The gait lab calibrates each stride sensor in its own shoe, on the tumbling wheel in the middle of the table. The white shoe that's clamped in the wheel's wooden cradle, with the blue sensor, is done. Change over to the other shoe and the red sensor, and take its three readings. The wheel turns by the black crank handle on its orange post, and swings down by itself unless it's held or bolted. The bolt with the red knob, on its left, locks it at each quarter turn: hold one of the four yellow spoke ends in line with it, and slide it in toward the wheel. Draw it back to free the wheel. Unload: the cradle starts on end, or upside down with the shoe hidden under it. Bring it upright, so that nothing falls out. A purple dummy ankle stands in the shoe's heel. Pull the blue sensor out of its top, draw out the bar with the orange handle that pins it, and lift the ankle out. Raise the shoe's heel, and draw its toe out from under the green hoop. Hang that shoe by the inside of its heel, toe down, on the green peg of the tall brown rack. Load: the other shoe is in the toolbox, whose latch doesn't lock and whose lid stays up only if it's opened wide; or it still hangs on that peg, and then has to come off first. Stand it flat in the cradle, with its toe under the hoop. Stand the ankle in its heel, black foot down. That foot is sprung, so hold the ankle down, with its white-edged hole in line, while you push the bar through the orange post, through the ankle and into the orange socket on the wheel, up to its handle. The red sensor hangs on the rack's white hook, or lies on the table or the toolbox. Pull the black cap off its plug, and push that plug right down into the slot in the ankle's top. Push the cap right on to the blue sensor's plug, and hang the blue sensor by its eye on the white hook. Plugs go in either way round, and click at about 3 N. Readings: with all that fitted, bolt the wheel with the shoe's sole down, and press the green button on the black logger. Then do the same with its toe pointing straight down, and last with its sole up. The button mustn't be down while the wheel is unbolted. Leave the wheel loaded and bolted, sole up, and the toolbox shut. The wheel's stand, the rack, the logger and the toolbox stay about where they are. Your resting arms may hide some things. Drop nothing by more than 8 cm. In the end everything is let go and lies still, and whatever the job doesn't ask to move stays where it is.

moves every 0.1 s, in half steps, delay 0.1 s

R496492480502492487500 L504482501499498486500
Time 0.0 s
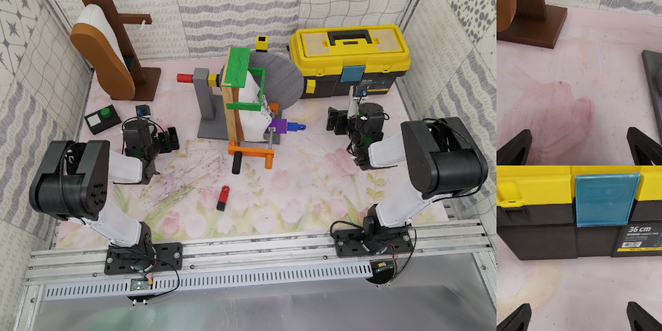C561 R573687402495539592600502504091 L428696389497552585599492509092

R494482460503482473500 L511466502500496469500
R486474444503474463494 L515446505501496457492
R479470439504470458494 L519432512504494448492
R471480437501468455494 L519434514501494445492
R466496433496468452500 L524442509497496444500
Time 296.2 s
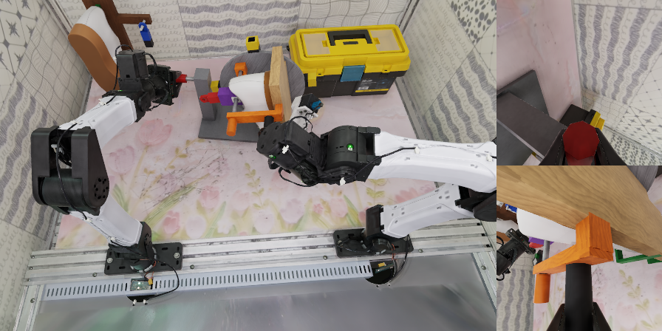C561 R509641347461555574575566491023 L448663413534550580505415552026

R498492502
R500492502
R508496500
R514500499
R520502498
R520502498
R520504498
R520504498
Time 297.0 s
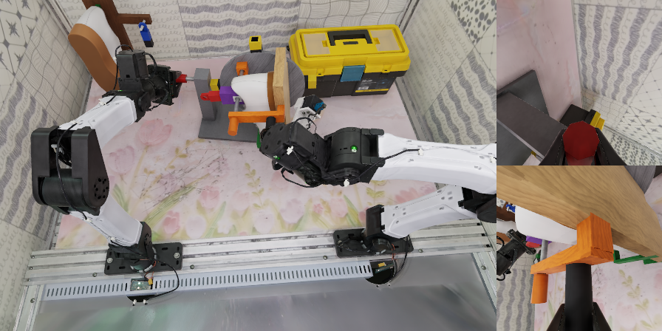C561 R510641347461554574574567491023 L448663413534550580505415552026

R524506497
R524506497
R518504498
R512500500
R510498500
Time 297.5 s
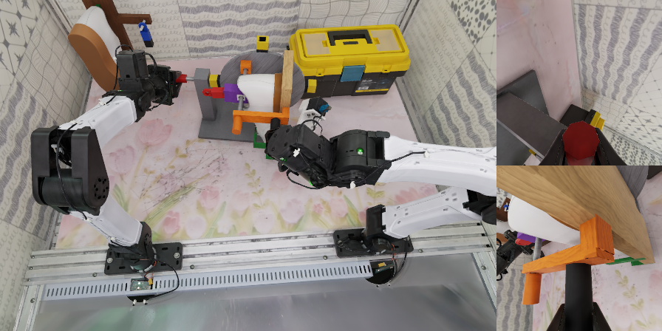C561 R512643347461554574574567491023 L448663413534550580505415552026

R510498500
R508498500
R508498500
R504496499
R504496499
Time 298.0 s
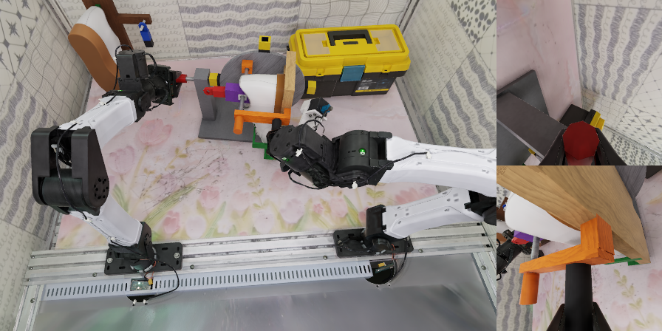C561 R513643347460554574574567491023 L448663413534550580505415552026

R502494500
R502494502
R502494500
R502494500
R502494500 L516500497500502498490
R502494500 L531500494500506498490
R502494502 L547500490499508496490
R500494500 L563498487499512496490
R500494500 L578498484499514494490
R500494502 L586498482499516494490
R500494500 L578498482498516492490
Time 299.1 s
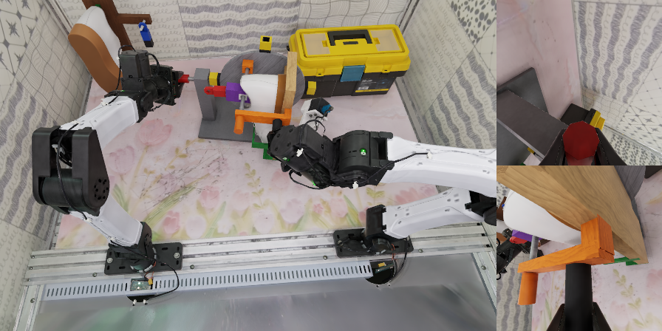C561 R513643347460555574574566491023 L449663413534550580505415552026

R500494500 L574498483498518492490
R500494500 L574498483498518492490
R500494502 L576498482498520492490
R500494502 L576498482498520492490
R496492501 L574498483498520492490
R492492502 L576498482498520492490
R490490502 L574498483498520492490
R487488505 L574498483498520492490
R482486504 L574498483498520492490
R478484504 L576498482498520492490
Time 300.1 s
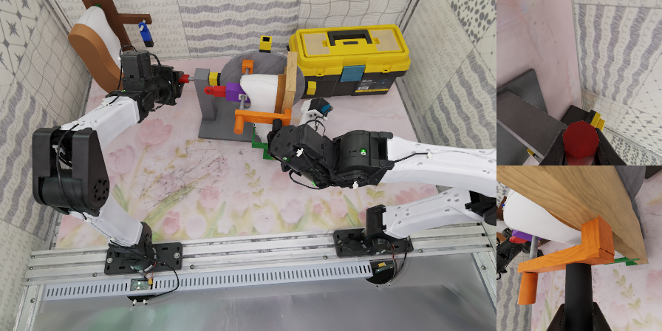C561 R513643347460555574575566491023 L449663413532550580505415552026

R476482505 L574498483498520492490
R473480508 L574498483498520492490
R479482506502502508490 L578498482498520492490
R483484506502502510490 L580498482498522492490
R489488504502502510490 L582498481498522490490
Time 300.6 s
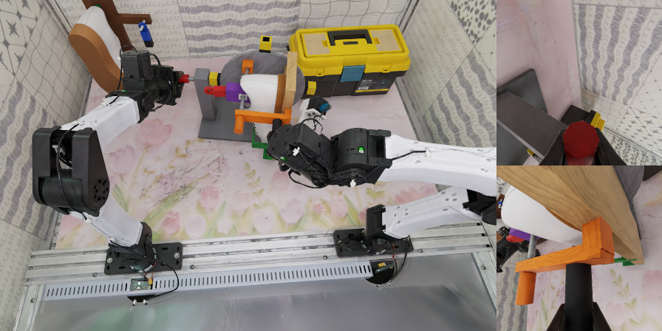C561 R514643347462556573577564491023 L449663413532550580505415552026

R493490504502502510490 L586498480498522490490
R495490503502502510490 L586498480498522490490
R495490503502502510490 L586498480498522490490
R495490503502502510490 L586498480498524490490
R494490501502502510490 L586498480498524490490
R494492501502502508490 L586498480498524490490
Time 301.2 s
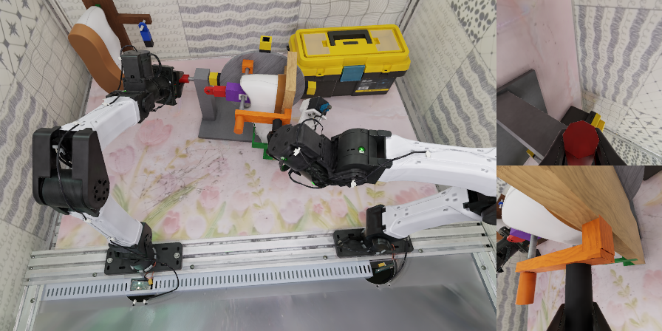C561 R514643347462556573576564491023 L449663413531550580505415552026

R495490503502502508490 L586498480498524490490
R495492503502502508490 L586498480498524490490
R495492503502502508490 L586498480498524490490
R494492501501502506490 L586498480498524490490
R495492503 L586498480498524490490
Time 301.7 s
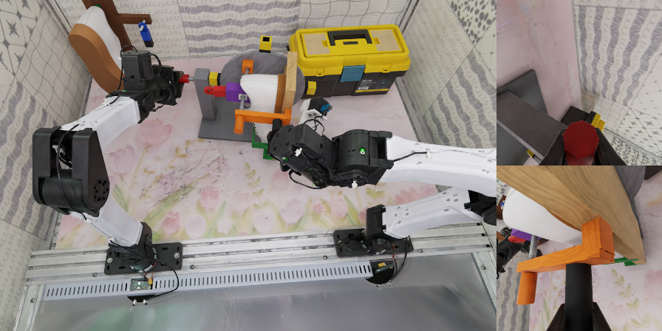C561 R513643347461555574575565491023 L449663413531551581505415552026

R495492503 L586496480498524490490
R496492503 L580498482498524490490
R495492503 L574498483498522490490
R491490504 L574498483498522490490
R487488505 L574498483498522490490
R482486504 L574498483498522490490
R482486504 L572498483498522492490
R485488505 L568498484498522490490
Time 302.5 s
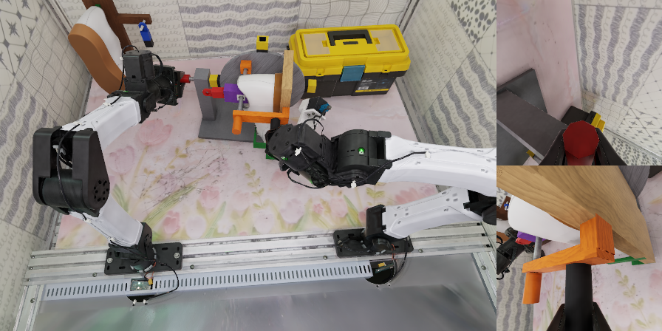C561 R512642347460554574574567491023 L450663413531551581505415552026

R481486506 L568498484498522490490
R476484505 L568498484498522490490
R473482506 L566498484498522492490
R469480506501502506490 L566498484498522492490
R465478507502502510490 L566498484498522492490
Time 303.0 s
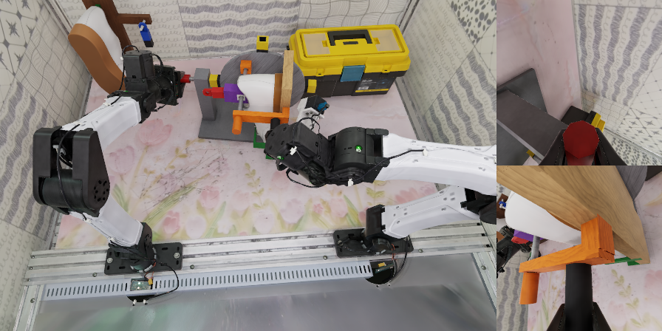C561 R512643347462556573577563491023 L450663413531551581505415552026

R467478507502502512490 L566498484498520492490
R469480506503502514490 L566498484498520490490
R475482507503502514490 L568498484498522490490
R481484506503502514490 L570498484498522490490
R485486505503502514490 L572498483498522490490
R491488504503502514490 L574498483498522490490
R495492503503502514490 L574498481498524490490
R495492503503502514490 L572498481498524490490
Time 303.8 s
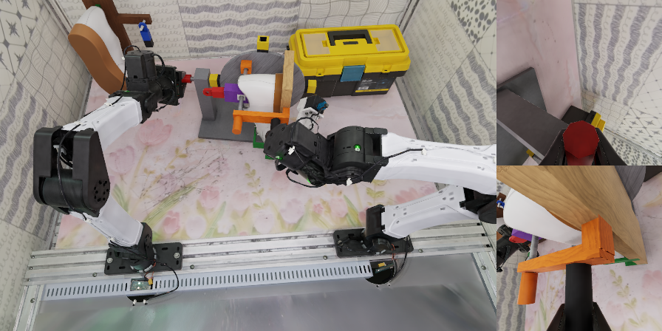C561 R513643347463557574578563491023 L452663413531551581505415552026

R495490503502502510490 L564498483498524490490
R495490503502502508490 L562498483498522490490
R495492503502502508490 L560498484498522490490
R495492503502502508490 L560498484498522490490
R494492501502502508490 L554498483498522490490
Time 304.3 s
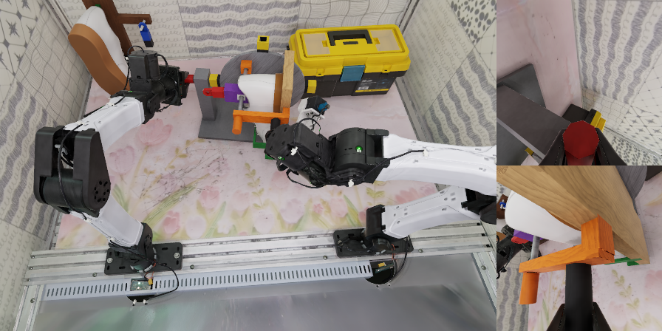C561 R513643347462556574576564491023 L453663412531550580505415552026

R494492501502502508490 L552498483498522490490
R495492503502502508490 L552498483498522490490
R495492503501502506490 L552498483498522490490
R495492503501502506490 L552498483498522490490
R495492503 L552498483498522490490
R502510498500500502490 L536498488499512494490
R509526494500500498490 L521500494500500500490
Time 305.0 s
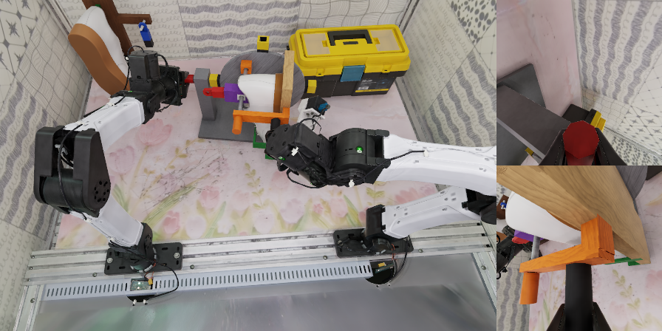C561 R513643347461555574576565491023 L453663412531550580505415552026

R509526494 L521500494500500500514
R509526496498500492490 L521500494500500500505
R509526496498500488514 L521500494500502498530
R509526496498500488500 L499504494496498501522
R509526496498500488500 L493508493494498499513
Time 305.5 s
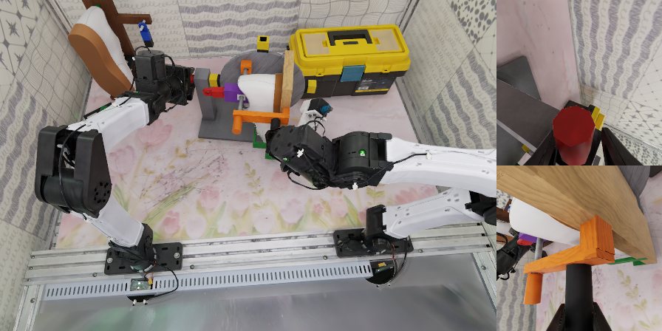C561 R512642347459553575572569491023 L458662412533549581506413550043

R510542490494494479488 L490510492494498501500
R510542490494494479488 L492510491494498501500
R508538488494494481493 L493510493494498501500
R504534489492492483500 L493508493
R504534489492492483500 L493504495
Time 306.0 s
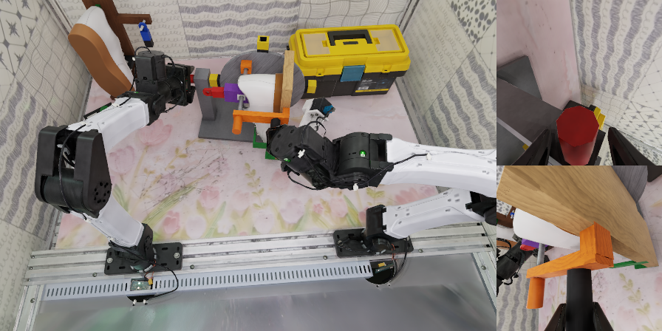C561 R513642348460550577571570491026 L458662412533549581505414551055

R504534489492494483500 L495500497
R504532489493494485522 L496498499
R504532489493494485522 L498496498
R506534489492494483512 L498494500
R510538488492494481500 L500494500
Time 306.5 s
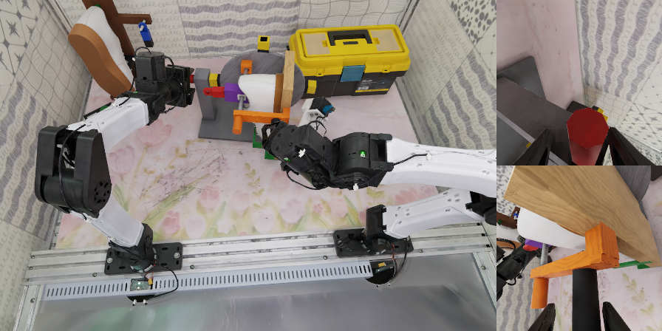C561 R512641348459549577569572491047 L457663411532551580505415552055

R510536490492494481500 L500494500
R511530492494494483500 L500494500
R511524494495496487524 L500494500
R507516496498498490524 L500494500
R506512499499500494513 L500494500
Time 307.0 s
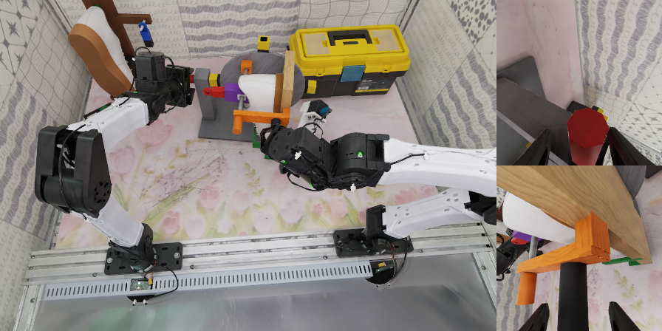C561 R513644347461554574574566491064 L457663411532551580505415552055

R502506500 L500494500
hold
hold
L485486478
L469472457
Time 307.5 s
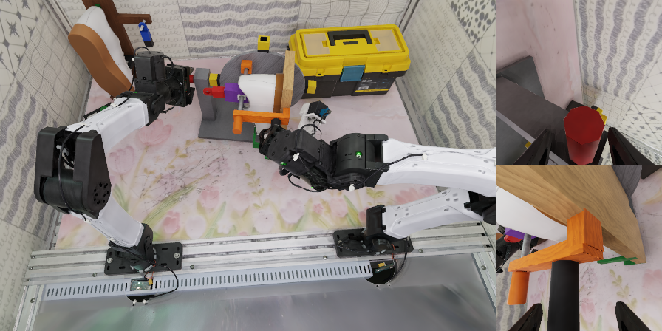C561 R514646347462555574576564491070 L457663411532551580505415552055

L466468452
L456476454500502508495
L450498455493506516495
L458518462489506517500
R507480486 L450528467489508525489
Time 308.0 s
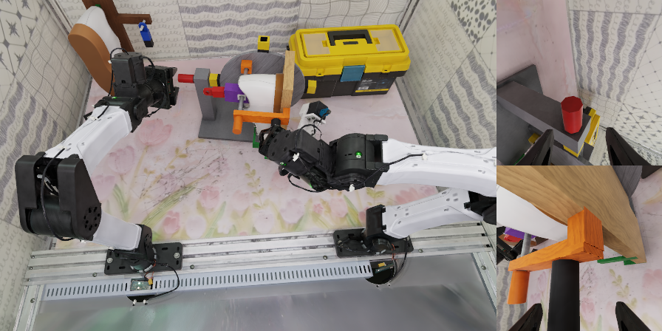C561 R514646347462555574576564491070 L446655403527549583505414550051

R513464473 L445532472488508531489
R517458472 L446532476490508531494
R523442473501506504500 L438530478491508535489
R531440473503508504500 L432528479492510538489
R530446476502506502500 L439526482491508537495
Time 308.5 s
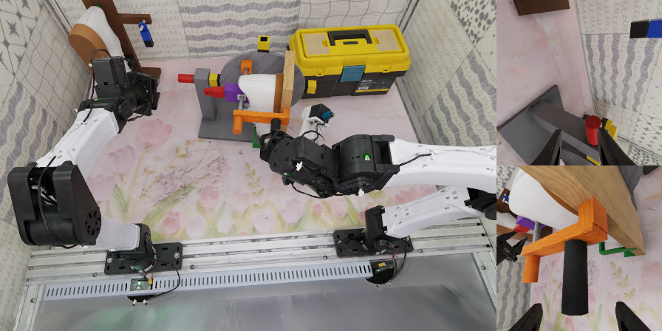C561 R514641340459556572576565493070 L433658399518557580519418554033

R527466490502508500500 L436526485489508537489
R523482503502510498500 L432526487490510541490
R518490507504508497500 L437520492491508537494
R511486506504506501500 L432522497492508538489
R509484506503504504500 L429524502490510541489
